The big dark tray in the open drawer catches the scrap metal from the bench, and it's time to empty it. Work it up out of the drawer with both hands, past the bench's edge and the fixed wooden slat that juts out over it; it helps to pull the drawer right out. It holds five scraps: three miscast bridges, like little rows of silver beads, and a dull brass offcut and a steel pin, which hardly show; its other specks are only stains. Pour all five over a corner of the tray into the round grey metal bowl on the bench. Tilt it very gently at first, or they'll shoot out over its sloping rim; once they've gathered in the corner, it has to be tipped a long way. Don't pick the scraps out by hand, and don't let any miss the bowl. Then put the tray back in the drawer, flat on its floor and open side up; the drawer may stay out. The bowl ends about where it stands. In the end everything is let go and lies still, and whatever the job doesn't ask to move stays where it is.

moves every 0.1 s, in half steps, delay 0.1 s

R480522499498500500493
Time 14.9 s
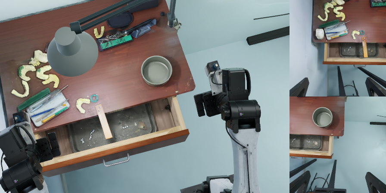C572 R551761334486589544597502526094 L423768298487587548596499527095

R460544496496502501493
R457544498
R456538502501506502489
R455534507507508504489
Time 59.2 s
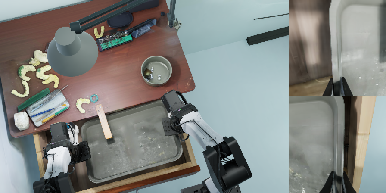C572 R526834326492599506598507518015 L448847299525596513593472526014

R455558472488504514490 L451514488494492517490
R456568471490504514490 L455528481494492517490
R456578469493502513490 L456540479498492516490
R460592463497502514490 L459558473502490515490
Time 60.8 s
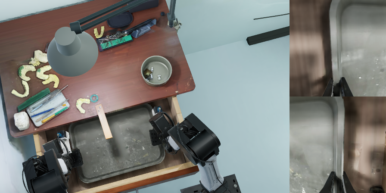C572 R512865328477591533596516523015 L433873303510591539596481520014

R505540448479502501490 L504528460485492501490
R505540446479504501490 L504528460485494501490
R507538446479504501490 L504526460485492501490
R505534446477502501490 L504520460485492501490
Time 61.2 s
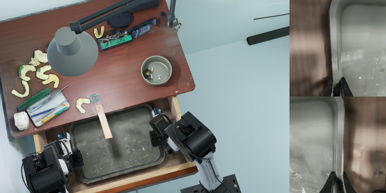C572 R513868328477591535596516523015 L433875303510591541596481519014

R504528450477502501490 L504514460484492500490
R504528450478502499490 L502514459484492498490
R504528450478502499490 L502516459484492498490
R504528450478502499490 L504516460484492498490
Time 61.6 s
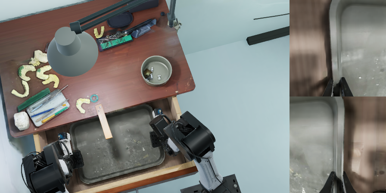C572 R513868327476591535596516523015 L433876303510591541596481519014

R506526452478502499490 L505514462484492498490
R508520459480502499490 L506512468484492498490
R509516465482502500490 L505510472486492497490
R509510473486502499490 L503508480490492498490
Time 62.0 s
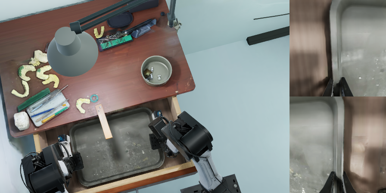C572 R513870324477592531596517522015 L433877299509592538596482520014

R504506484492500500490 L500502490494492499490
R500502492 L498498501498494500490
L497496505500494500490
R499500496 L497496505
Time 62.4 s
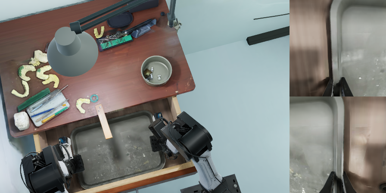C572 R513871322478594527596517521015 L434878297510593534596482522014

L496496507502494500490
L496496507
L496496507
L497496505
L497496505
R499500498498500501529 L497496505500494500529
R499500498498500501529 L497498505500494500529
R499500498500498500521 L500496508502494499521
L506492518508496492500
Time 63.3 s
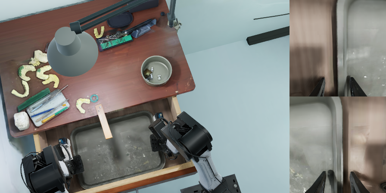C572 R513871322478594527597518518042 L432879295505595531596487523042

R499500498500494500500 L509490521511498490500
L509490521511498490500
R499484496 L508474518510498492500
R500468492 L505460512507500496500
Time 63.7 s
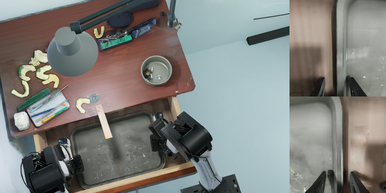C572 R513871322478594527597518518042 L433879295507595531596485524042

R502428484 L504422499507500498500
R501396478 L506394485
R505374470 L512374468
R511370457495498497500 L515370456495502497500
